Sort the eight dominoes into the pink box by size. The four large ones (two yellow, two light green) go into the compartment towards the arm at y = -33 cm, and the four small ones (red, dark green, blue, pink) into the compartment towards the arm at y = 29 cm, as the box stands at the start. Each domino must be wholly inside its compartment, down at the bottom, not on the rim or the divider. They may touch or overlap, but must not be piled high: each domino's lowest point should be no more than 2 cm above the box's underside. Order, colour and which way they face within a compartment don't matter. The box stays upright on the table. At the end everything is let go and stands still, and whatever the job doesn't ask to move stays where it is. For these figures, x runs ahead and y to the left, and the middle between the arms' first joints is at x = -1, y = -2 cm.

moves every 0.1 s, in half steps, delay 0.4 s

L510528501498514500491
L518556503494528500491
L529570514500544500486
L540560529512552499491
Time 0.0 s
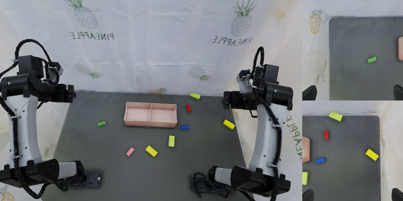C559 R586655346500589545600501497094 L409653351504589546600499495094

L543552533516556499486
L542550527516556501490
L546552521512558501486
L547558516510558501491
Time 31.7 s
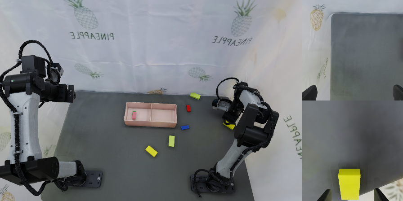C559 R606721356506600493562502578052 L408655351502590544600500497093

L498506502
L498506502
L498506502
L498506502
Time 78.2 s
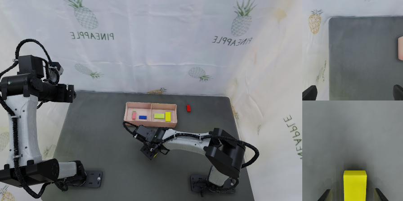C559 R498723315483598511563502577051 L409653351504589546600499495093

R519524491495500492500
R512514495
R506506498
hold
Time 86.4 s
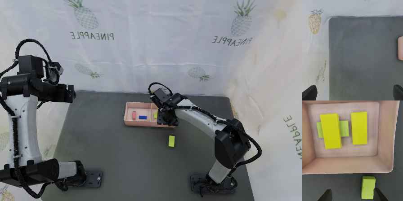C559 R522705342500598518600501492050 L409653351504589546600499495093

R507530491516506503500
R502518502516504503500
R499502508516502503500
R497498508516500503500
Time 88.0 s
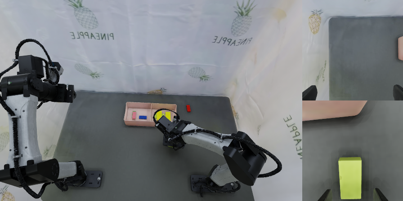C559 R529722326502598521599501486050 L409653351504589546600499495093

R501490508510498497500
R500490506508498497500
R500492506506498500500
R500492504
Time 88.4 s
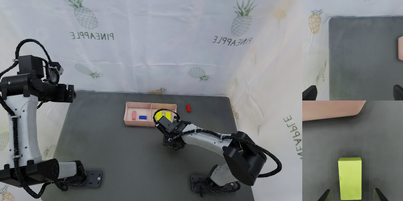C559 R529722326502598522599501486050 L409653351504589546600499495093

R500492504
R498494502
R498494500
hold
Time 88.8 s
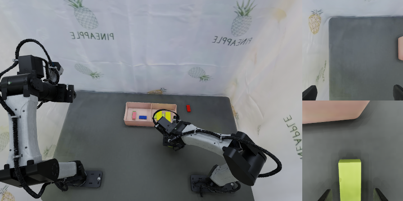C559 R529722327504597524599499487050 L409653351504589546600499495093

hold
hold
hold
hold
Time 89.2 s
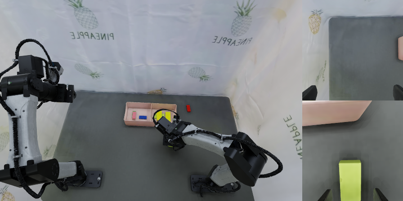C559 R529721327503597525599500487050 L409653351504589546600499495093

R500510500
R498518502
R498524502
R498526502
R498528502
R498532502498498496500
R498534502
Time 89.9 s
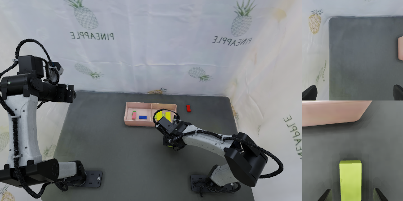C559 R528722327502597526599501487050 L409653351504589546600499495093

R500528502
R500520502
R500516500
R502514500
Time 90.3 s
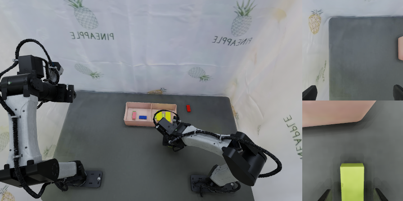C559 R528724328502596526599502487050 L409653351504589546600499495093

R504514500
R504516498496498496500
R504512498
R502508500
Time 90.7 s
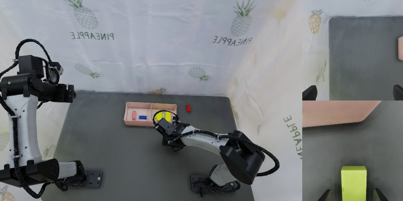C559 R528725328501596527599502487050 L409653351504589546600499495093

hold
hold
hold
hold
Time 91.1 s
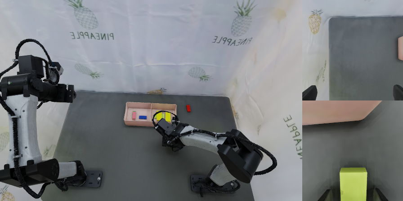C559 R528727328503597526599501488050 L409653351504589546600499495093

R500500498500500500460
R500500498500500500460
R500500498500500500468
R502500500500500500473
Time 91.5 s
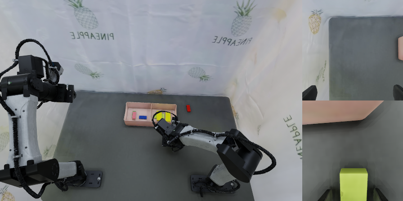C559 R528727328503597526599500488050 L409653351504589546600499495093

R502500498500500500473
R500500500500500500473
R500478498
R500456500
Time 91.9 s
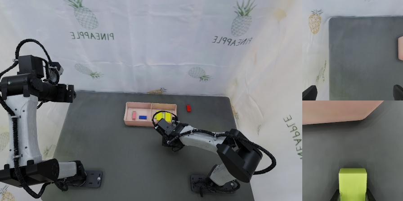C559 R528727328503597526599500488028 L409653351504589546600499495093

R498456500
R498458502
R496466504
R496472504
R494474504
R492472507
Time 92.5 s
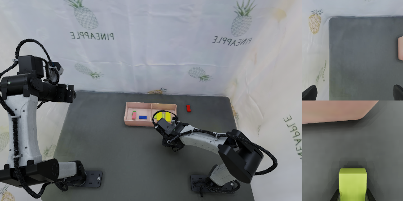C559 R528725327503597525599500488028 L409653351504589546600499495093

R494476506
R496486502
R500496498
hold
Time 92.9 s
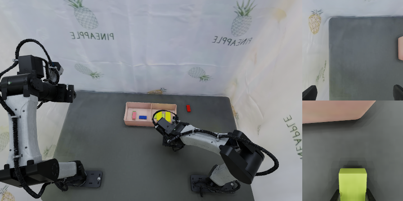C559 R528723328503597525599500488028 L409653351504589546600499495093

hold
hold
hold
R497466514
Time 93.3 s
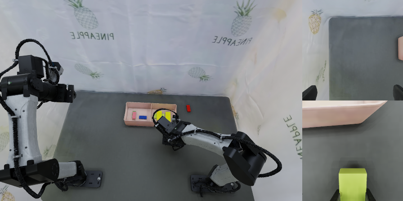C559 R528721328503597526599500488028 L409653351504589546600499495093

R496432528500498498490
R505406534495494490490
R522402528489494483490
R526430528487492481490
R520458533487492483490
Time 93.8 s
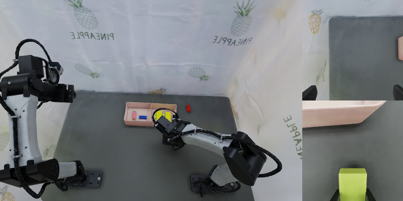C559 R527717330502597526599501489028 L409653351504589546600499495093

R509492543489492485490
R498506554493492488490
R489514565497492492490
R483516573502494496490
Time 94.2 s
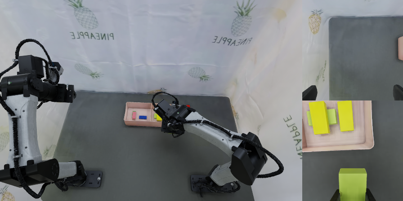C559 R526700339502596528599501490028 L409653351504589546600499495093

R484526579504494496490
R482534584504494498490
R482550582506494498490
R482560580506494498490
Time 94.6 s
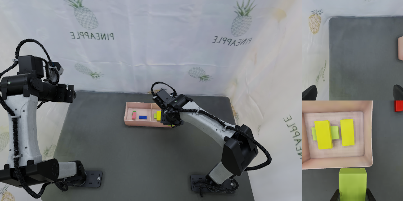C559 R524699348505596527600497492028 L409653351504589546600499495093

R488570559504494498490
R493570543504496498490
R498564530502496498490
R501554520
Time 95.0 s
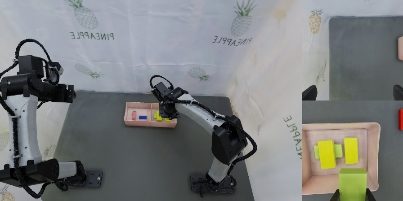C559 R523704357507596526600495494028 L409653351504589546600499495093

R507560510
R508560503498500494490
R508562501496500494490
R508558503496500494490
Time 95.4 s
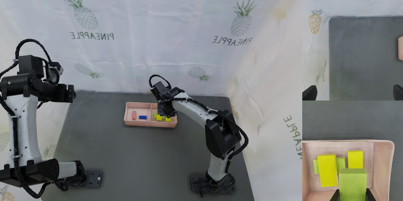C559 R522710362506596527600495495028 L409653351504589546600499495093

R508556503
R510554501
R510554501
R510554501
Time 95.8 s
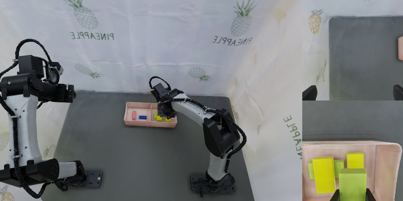C559 R522713362507596526600494496028 L409653351504589546600499495093

R510548501
R508542503
R508538503
R508538503
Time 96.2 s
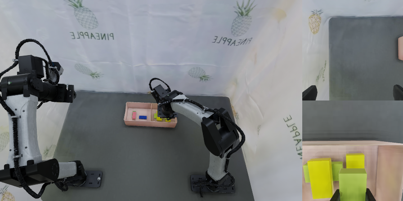C559 R523716361507596526600494496028 L409653351504589546600499495093

R508538501498500494490
R508538501496500494490
R508532499496500494490
R506518502
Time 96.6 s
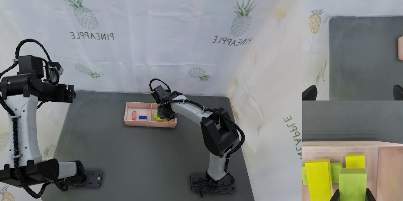C559 R523717362507596526600494496028 L409653351504589546600499495093

R504504502
hold
hold
hold
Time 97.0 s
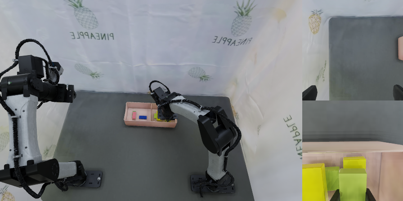C559 R524722361509597524600492496028 L409653351504589546600499495093

hold
R500498500500500500514
R500498498500500500507
R500470498500500500505
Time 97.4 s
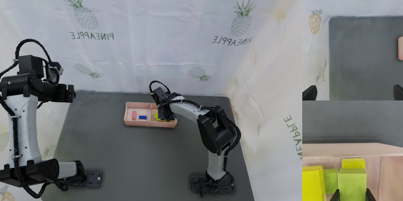C559 R524722362509597524600492496028 L409653351504589546600499495093

R500442498
R500412506510498501500
R499384514522498502500
R508368523535496507507
R513358535541492513507
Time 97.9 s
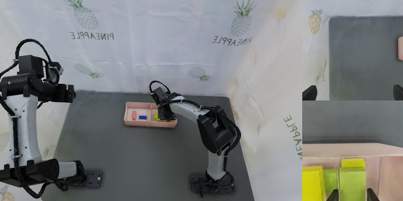C559 R524721362510597524600491496034 L409653351504589546600499495093

R531386544537490515500
R552422548531490516500
R566468547521490510500
R561494544513488511500
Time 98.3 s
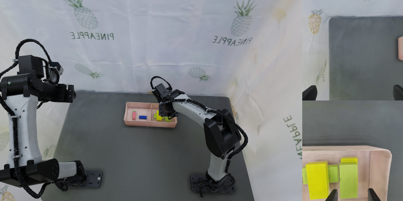C559 R525707364507593535600494497040 L409653351504589546600499495093

R545512537507484512500
R534518532503484514500
R526526524497484514500
R522538520489484515500
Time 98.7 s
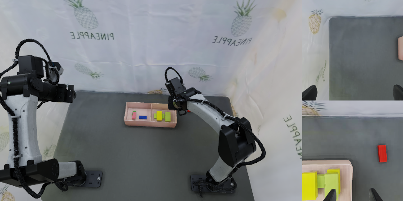C559 R539702371506590543600495496040 L409653351504589546600499495093

R503530514491486513500
R501540510487488511500
R499536510487488511500
R503536514487490511500
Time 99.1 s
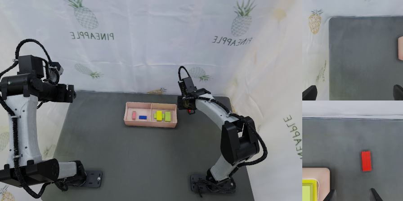C559 R549707374504591541600496498040 L409653351504589546600499495093

R499522514491492511500
R495512518495494510500
R488502523497492512500
R490502525497494512500
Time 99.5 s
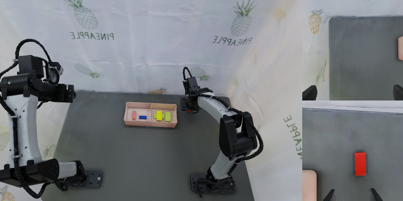C559 R553715374503595532600496501040 L409653351504589546600499495093

R492502523497494512500
R489502519497494510500
R487500517497494510500
R487500517497496510500
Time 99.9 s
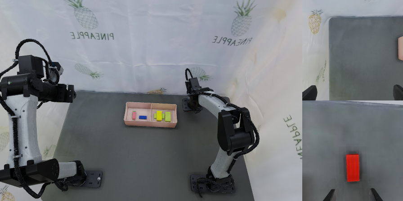C559 R556719375503596528600496502040 L409653351504589546600499495093

R489500515497496510500
R487498513497496512500
R485494511499496512500
R481490509499496512500
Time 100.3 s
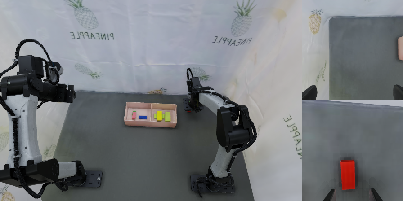C559 R557722376503597526600496503040 L409653351504589546600499495093

R481488509501496510500
R481488509501496510500
R481488509501496510500
R482490507501498510500
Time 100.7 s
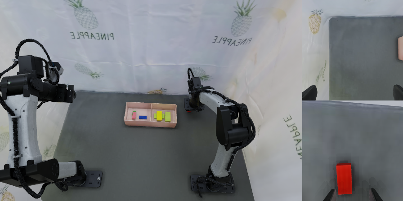C559 R558723377503597525600496503040 L409653351504589546600499495093

R488496503498498506500
R492502499
R498502498
hold
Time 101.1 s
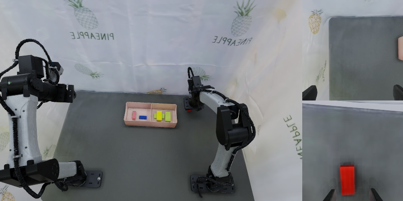C559 R557721378500597526600499504040 L409653351504589546600499495093

hold
hold
hold
R500508500
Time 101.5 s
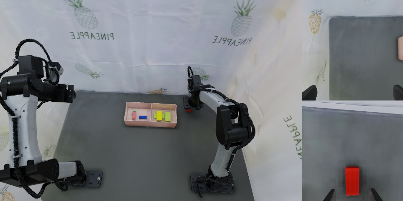C559 R556721378498597525600501505040 L409653351504589546600499495093

R500514502
R500520500
R500526500
R500526502
R500528502
R500528502
R500524500
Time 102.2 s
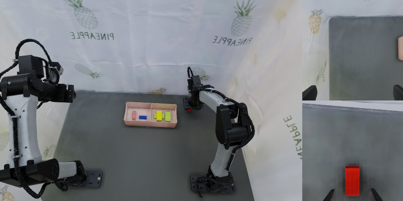C559 R556723378498597524600501505040 L409653351504589546600499495093

R500522498
R502518498
R502516496
R502516496
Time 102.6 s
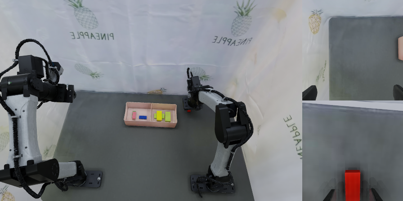C559 R556725378498597524600501505041 L409653351504589546600499495093

R502516496
R502512496
R500506500
hold
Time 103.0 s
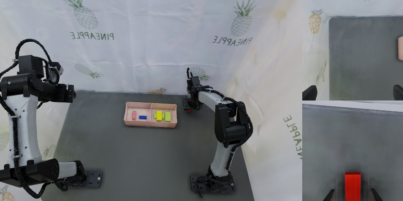C559 R556726378498597524600501505041 L409653351504589546600499495093

hold
hold
hold
hold
